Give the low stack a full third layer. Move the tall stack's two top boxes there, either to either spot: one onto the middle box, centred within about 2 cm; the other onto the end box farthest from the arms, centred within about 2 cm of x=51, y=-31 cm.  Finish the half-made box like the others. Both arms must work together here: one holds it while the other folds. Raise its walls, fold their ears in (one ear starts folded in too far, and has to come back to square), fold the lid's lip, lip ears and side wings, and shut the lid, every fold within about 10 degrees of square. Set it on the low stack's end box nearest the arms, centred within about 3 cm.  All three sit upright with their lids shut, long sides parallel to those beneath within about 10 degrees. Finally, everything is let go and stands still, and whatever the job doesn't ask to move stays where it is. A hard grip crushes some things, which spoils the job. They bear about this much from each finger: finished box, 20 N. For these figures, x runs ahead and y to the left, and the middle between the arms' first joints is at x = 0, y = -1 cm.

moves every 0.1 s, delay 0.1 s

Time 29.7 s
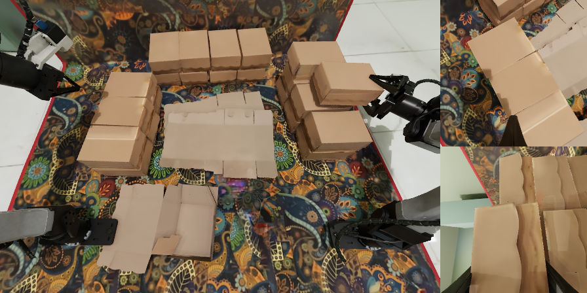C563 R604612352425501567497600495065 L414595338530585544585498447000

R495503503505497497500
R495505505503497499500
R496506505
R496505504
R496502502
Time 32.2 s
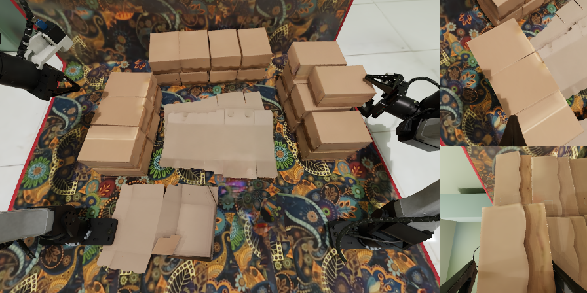C563 R603614354423500564500600501084 L414595338530584544585497447000

R503501499499500500509
R507500500
R522500501500505500500
R535499502501509499500
R534497502501509499500
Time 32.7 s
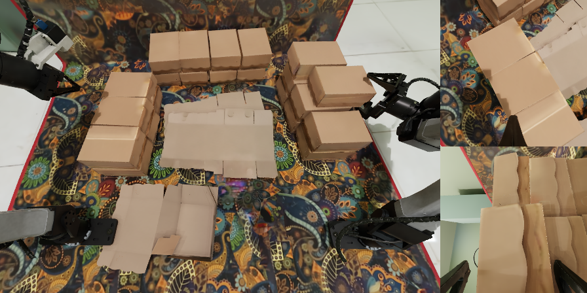C563 R605614354424500565500600499092 L414595338530584544585497447000

R525496502501506499500
R512479502
R506462502
R502458501
R498464500
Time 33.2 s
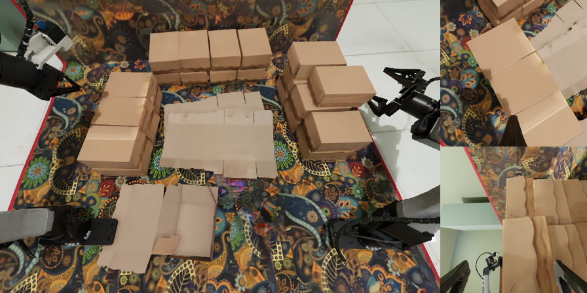C563 R612607355429500570500600501092 L414595338530584544585497447000

R490486500498501501500
R484499501496501502500
R482503501497501502500
R489503500497502501500
R492503500498503501500
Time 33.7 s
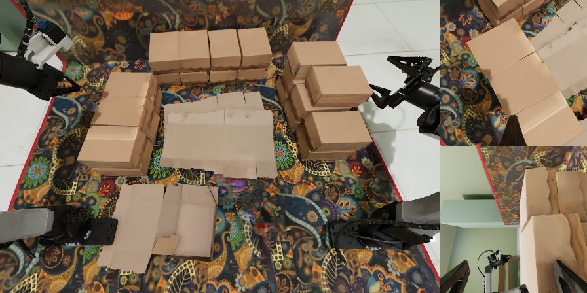C563 R607601354428500569501600501092 L414595338530584544585497447000

R493502500
R491502499
R492501499
R493500499
R493500499
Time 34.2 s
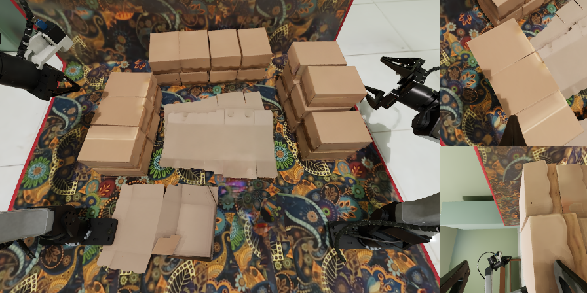C563 R603601354429500570500600500092 L414595338530584544585497447000

R493500499
R495500500
hold
hold
hold
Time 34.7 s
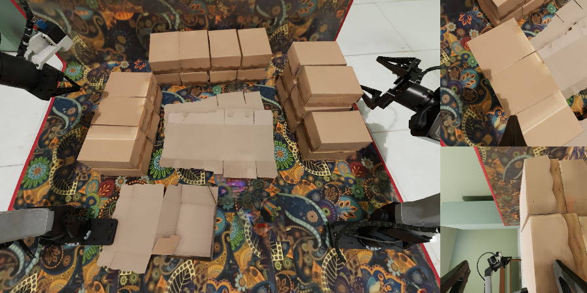C563 R601601355429500570500600500092 L414595338530584544585497447000

hold
R519494489498514497500
R537487480496527495500
R526476460501530484500
R511473447505528474500
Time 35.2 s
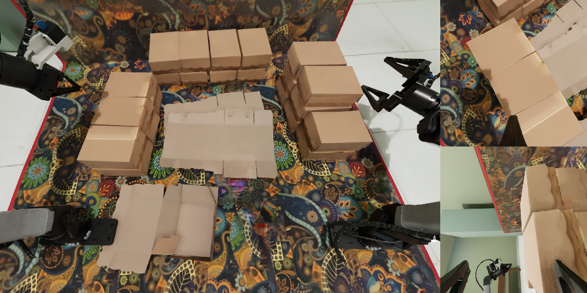C563 R606594348444502583506600501092 L414595338530584544585497447000

R484492446502512464495
R469511452495499457495
R467532464486491453495
R467538466482487449495
R468538464482486447495
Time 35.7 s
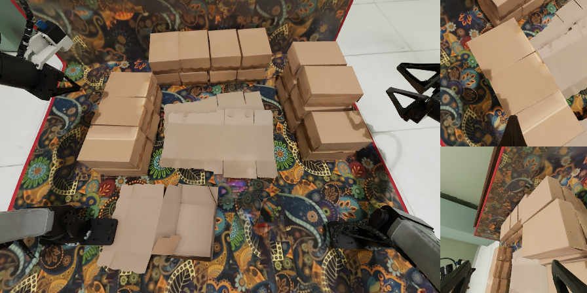C563 R596585331453518586552585510086 L414595338530584544585497447000

R470534460483485446495
R470527459483487448495
R472521460483491450495
R469521461481497454495
R470521463480504457495
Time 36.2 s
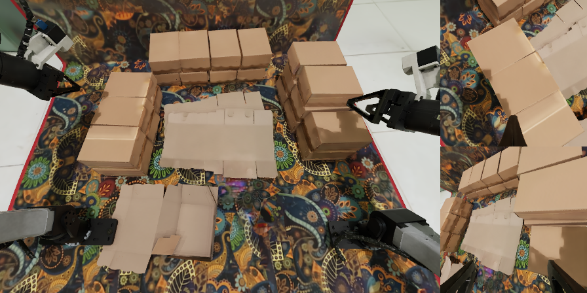C563 R575591316456559568588541522078 L414595338530584544585497447000

R464527464475510466495
R459530465472514474495
R455531463469518482495
R450530460468520487495
R448527458467521490495
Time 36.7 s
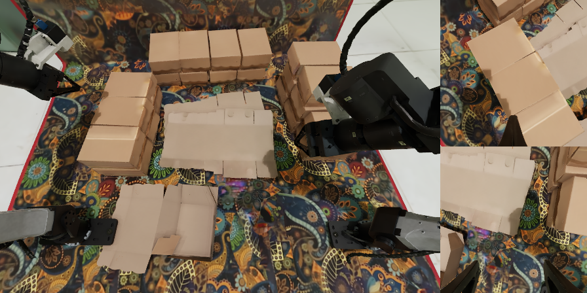C563 R548600299480590538597513521069 L414595338530584544585497447000

R446527455466520491495
R445528454464519490495
R443528452464518489495
R442529455467517490495
R441531457471515490495
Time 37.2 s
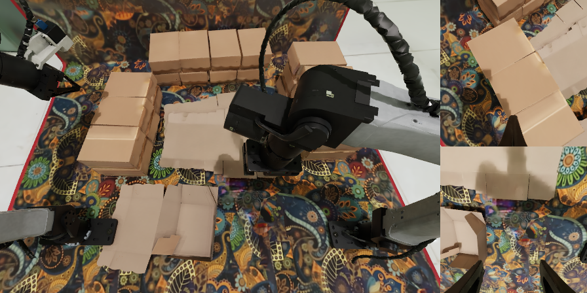C563 R520610286492600504600508501061 L414595338530584544585497447000

R443535461480510492495
R443538466488505493495
R467527476493503494495
R487515487495504494495
R504505496497505495495
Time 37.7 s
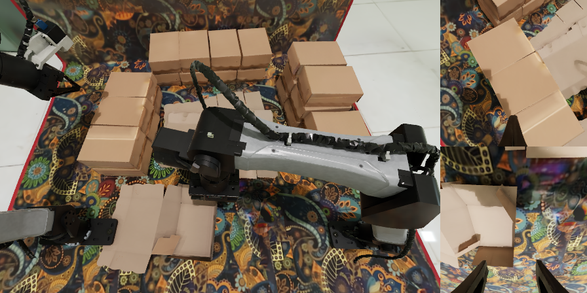C563 R496623274496599487600503496052 L414595338530584544585497447000

R506501500497504496495
R507503500497504495495
R507503500497503495495
R506503500498503495495
R505504500498502496495
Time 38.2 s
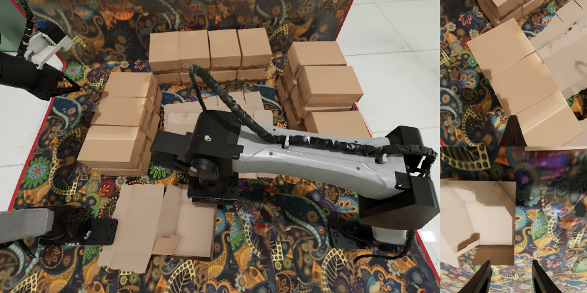C563 R496623273497599486600502494044 L414595338530584544585497447000

R503505499499501497495
R502504499499500498495
R501502500500500499495
R500501500500500500495
R500500500500500500495
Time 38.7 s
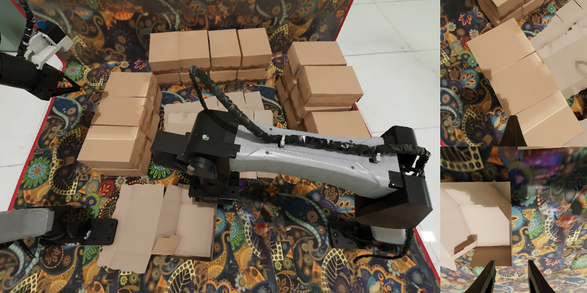C563 R497623273500599485600499492036 L414595338530584544585497447000

R500500500500500500495
hold
hold
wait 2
R493513499501500503500
R487527497502499506500
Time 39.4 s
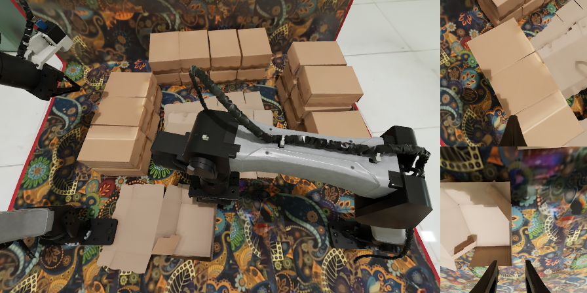C563 R497624273500599485600499492031 L414595338530584544585497447000

R488538494502499506500 L500500500500499499500
R489537494502499507500 L500500499499497498500
R488527493502499508500 L511501488498497496500
R489520492502499508500 L521501477497496493500
R491516492502499507500 L529501469496496491500
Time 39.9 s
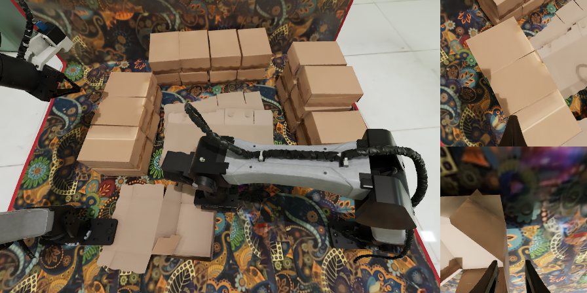C563 R498641271503599484600495492031 L416596336531584544585496448000

R494507494501499505495 L530500468496495491500
R495498495501499504495 L530501468495495491500
R496493497501499504494 L528504470495494492500
R497493497501499503494 L526504471495493492500
R497493496501499503494 L525504472495493492500
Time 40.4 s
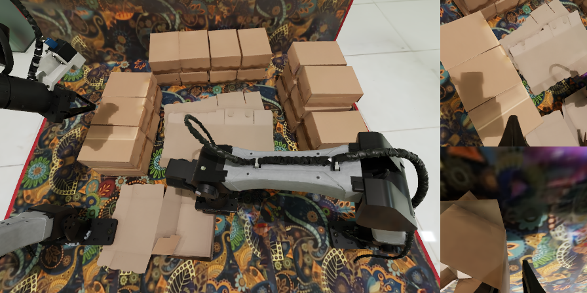C563 R498645270503599484600496492022 L430595320541582540584484448000

R497493497501499503494 L524503475496492493500
R497493497501499503494 L525504476497493493514
R497493496501498503494 L525504477497493493505
R497493497501499503494 L525504479498493493500
R497493498501499503495 L525505480497494492500
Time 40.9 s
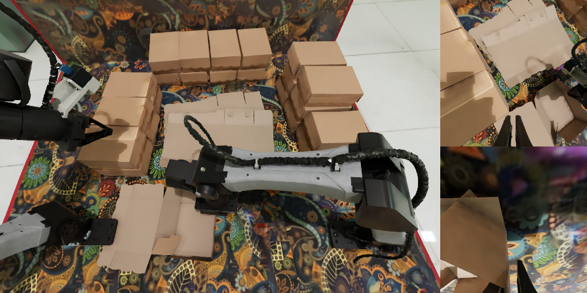C563 R498645270502599484600496492013 L441597306548580535581474447004

R497494500501499503495 L525508481497494492506
R498497501500500502495 L526509481497495492506
R499500501500500501495 L518504491499494494505
R504502500 L518505492498495494506
R508501500 L521507490498496493506
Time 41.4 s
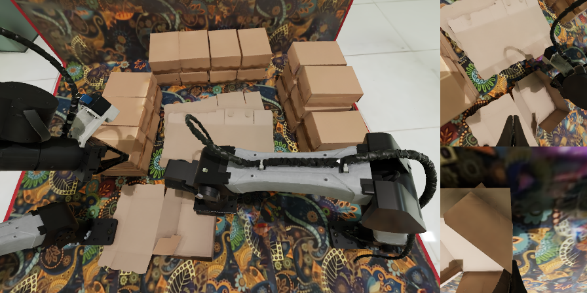C563 R497643269499599485600500493002 L451601293555579527577465446004

R511501500500499501500 L526512481497499492500
R509501501 L520507487498498493500
R512501501500500500507 L520505490498497493505
R515501502 L523506488497497492505
R521501502 L527513480496500492500
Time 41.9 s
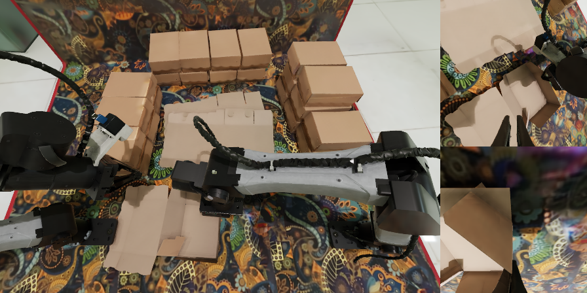C563 R501643268498599485600501493002 L458607283560577519572457445011

R517501502 L522508487497499493500
R516501502 L523506488497498492506
R516501503 L526505485497499490506
R521501503 L529511478496501490500
R517501503 L523507486497499492500
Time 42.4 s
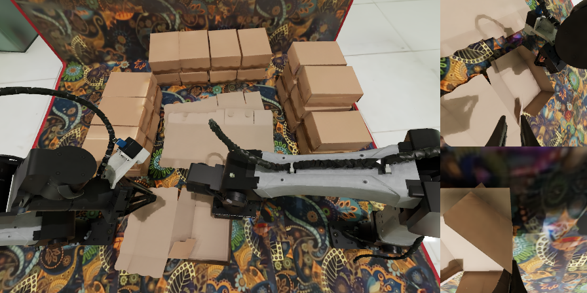C563 R510643267498599485600500493002 L466614270566575507564448443017

R516501503 L523507487497499493505
R516501503 L523510484497500493505
R520501502500499499500 L523517478497502495500
R517500503 L519514482497501496500
R514501503 L519509488498499495506
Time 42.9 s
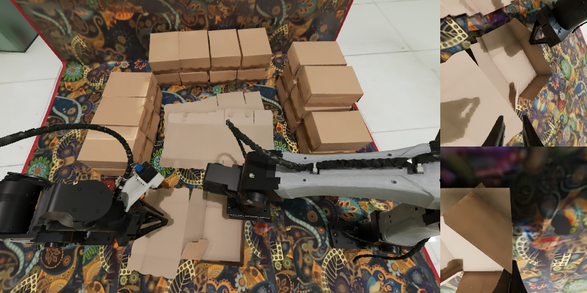C563 R516643267499599485600500493002 L470621261568573498559443442022

R513501503 L518506491498498495506
R513501503 L516506491499499495500
R510500503 L514507493499499496500
R508501503 L512505496500498497500
R506501503 L511504497500498497500
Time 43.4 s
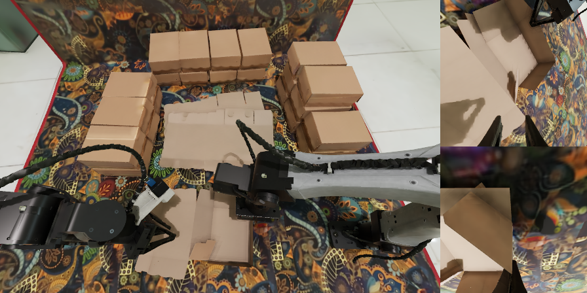C563 R521643266499599485600500493002 L473626255568573492556441443027

R506501503 L511503498500498497500
R506501504 L510504499500498497500
R506501504 L509504498
R506501503 L509504497
R504501503 L508502499501498498500
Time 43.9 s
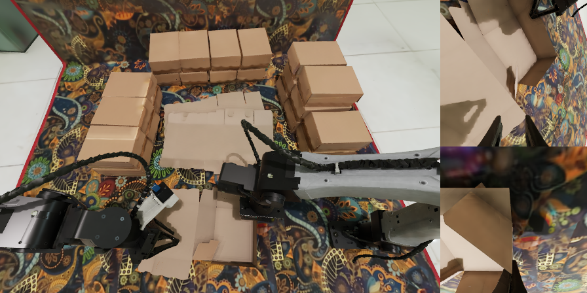C563 R524643266499599485600500493002 L475628252569572490555439443027

R503501503 L507500503501497498500
R501502503 L506499505501497498500
R501502503 L506499505501497498500
R501501503 L505499505501497499500
R501502503 L505500504501497499500
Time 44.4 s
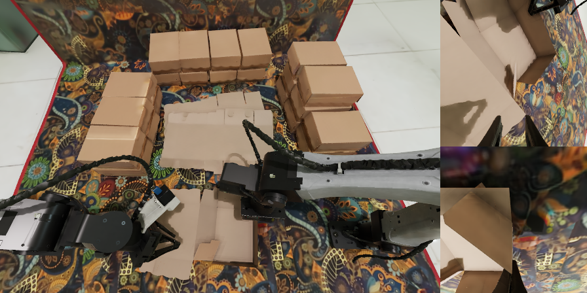C563 R524643266499599485600500493002 L476628251569571489554439443027

R501501503 L504500504502497499500
R501501502 L503499503
R501501501 L502498503
hold
hold
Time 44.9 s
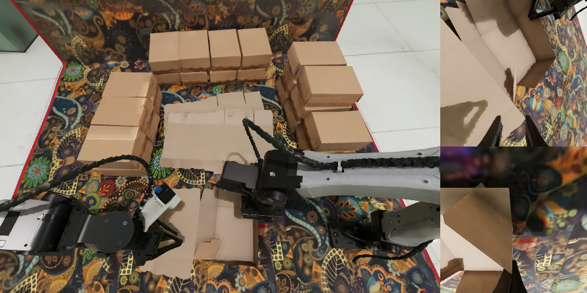C563 R524643267499599485600500494002 L477628252570571492555439443027

hold
hold
L512504496499500494500
L521507494499500488500
L525509493498500485500
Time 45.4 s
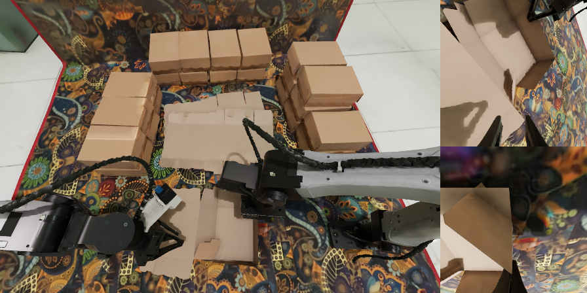C563 R524643267499599485600500494002 L478630252571570492554438443027

L523506495499500488500
L522498497499499489500
L519497498499500492500
L513501499499500495500
L508504499
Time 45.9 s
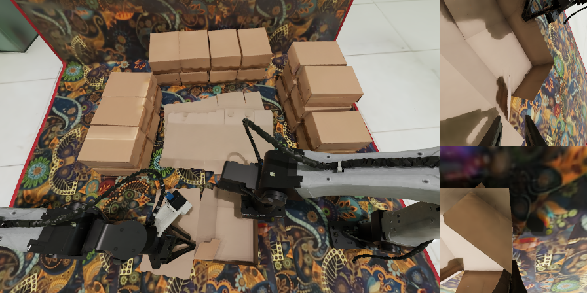C563 R524643267499599485600500494002 L485635250577563492549433444027

L506505499
L505506499500500499500
L505507499
L504505499
L502503499
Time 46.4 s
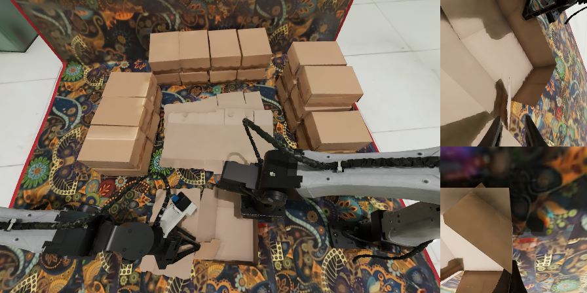C563 R524643267499599485600500494002 L487638250577563492549433444027

hold
hold
hold
L499502500
L499502500
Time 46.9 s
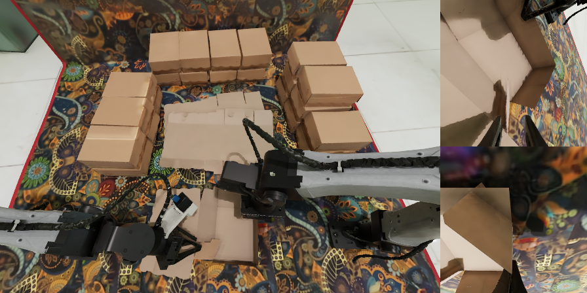C563 R524643267499599485600500494002 L487637249578562492548433444027

hold
hold
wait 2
L504504501
L507508502
L508509502500500501500
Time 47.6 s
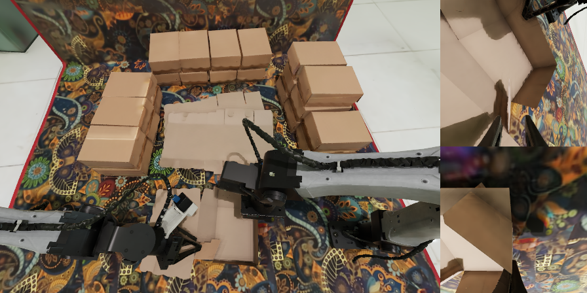C563 R524643267499599485600500494002 L487639249577563492548433444027

L507504501
L509499500
L510499500
L511500500
L511500500
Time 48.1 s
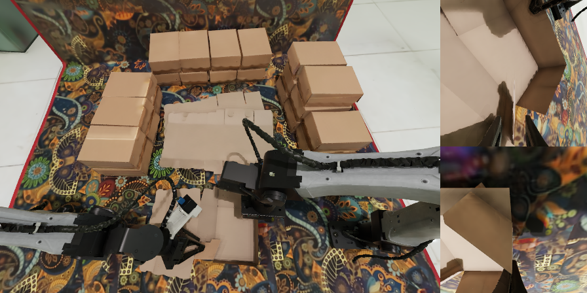C563 R524643267499599485600500494002 L489643249577564492549434444027

L511499500
L510497500500501499495
L508495501500501498495
L507493501500501498494
L507492501500501498494
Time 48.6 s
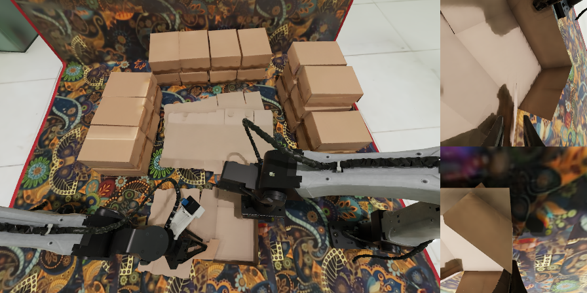C563 R524643267499599485600500494002 L490645249576564492550434444022

L507493500500501498494
L507493500500501498494
L506494500500501498495
L503496500
L502498499
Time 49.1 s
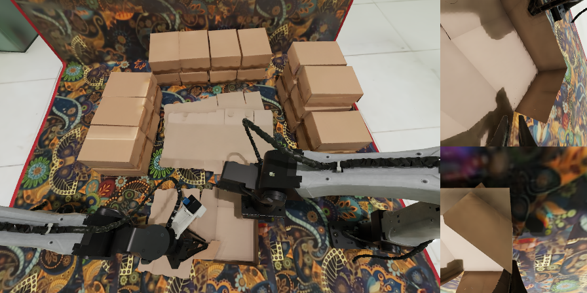C563 R525643267499599485600500494002 L492643249577563492549433443013

hold
hold
L500499500500500500495
L500500500500500500495
L500500500500500500495
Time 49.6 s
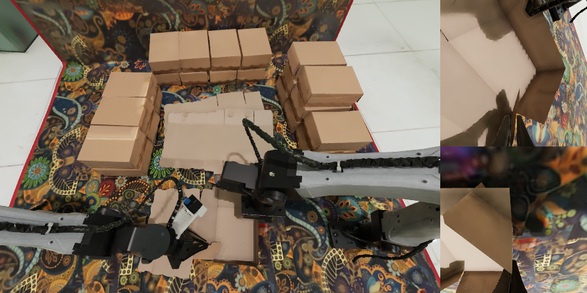C563 R525643267499599485600500494002 L492643249577563492548433443008

L500500499499500500495
hold
L498502499
L497503500
L498502500
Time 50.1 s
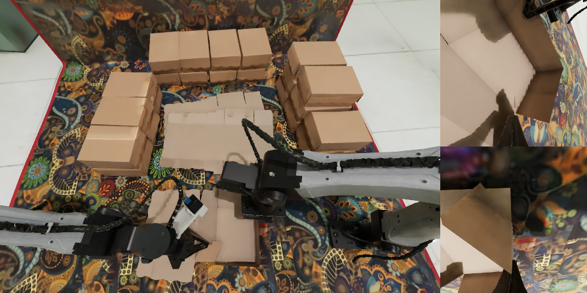C563 R525643267499599484600500495002 L493642249578562491547433443002

L498503500500499502507
L498503500
L498503500
L498502502
L498502502
L498502502
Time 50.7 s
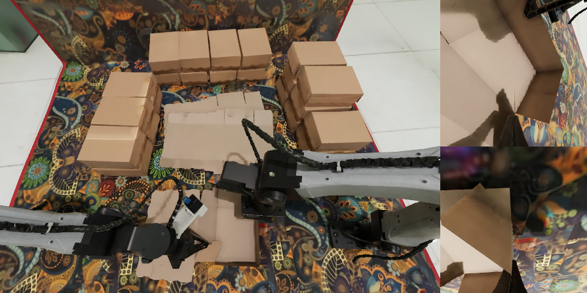C563 R524643267499599484600500495002 L492642249578563491548433444002

hold
hold
hold
hold
hold
L495505500514512511500
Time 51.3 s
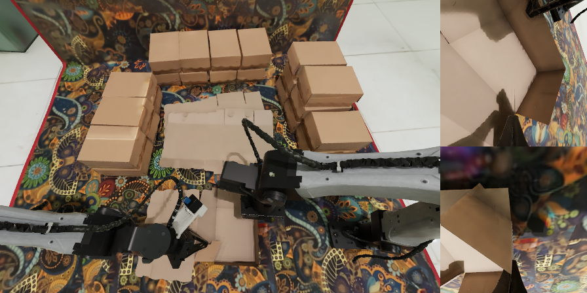C563 R524643267498599485600501494002 L492643249577563492549433444002

L490510499527523523500
L494507495533531527500
L495507492533535528500
L494511492529533528500
L493512491524531528500
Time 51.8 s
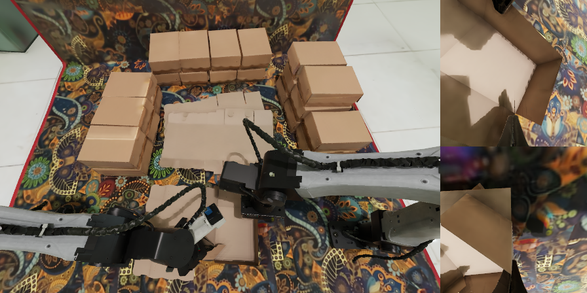C563 R524643267499599486600500492002 L496640247562578493540461417002

L492513492518526529500
L491513493514521529500
L490514496509513530500
L489513498505507530500
L487514499503504530500
